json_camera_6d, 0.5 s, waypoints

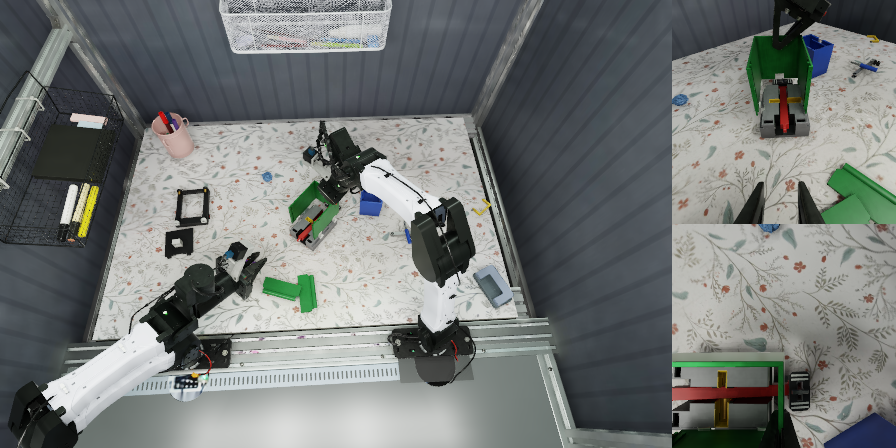R -26 -93 995, -39 15 91, 61 -70 37, 3. L -189 86 891, 60 -47 64, 76 58 -29, 22. Camera 965, 0 -46 -89
{"right": {"position": [-0.026, -0.093, 0.995], "rotation": [-0.692, -0.698, -0.184, 0.609, -0.701, 0.371], "gripper": 0.003}, "left": {"position": [-0.189, 0.086, 0.891], "rotation": [0.235, -0.663, -0.710, 0.761, 0.580, -0.290], "gripper": 0.022}}

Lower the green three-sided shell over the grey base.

{"right": {"position": [-0.021, -0.089, 0.996], "rotation": [-0.692, -0.700, -0.177, 0.614, -0.699, 0.366], "gripper": 0.000}, "left": {"position": [-0.189, 0.086, 0.892], "rotation": [0.235, -0.664, -0.710, 0.762, 0.579, -0.289], "gripper": 0.022}}
